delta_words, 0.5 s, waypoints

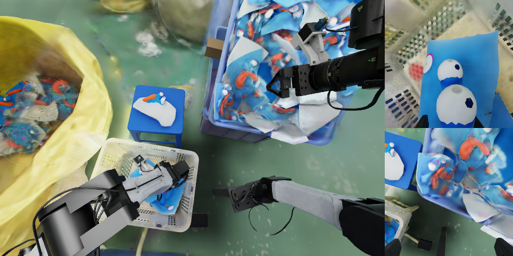R 294 309 266, -12 89 45, 97 0 26, 95. L -105 720 44, -41 91 10, 70 24 68, 40. Camera 1194, 11 92 38, 99 -12 0

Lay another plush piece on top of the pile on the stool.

R right 0 L left 51 up 130 near 4 cw 1 close 40
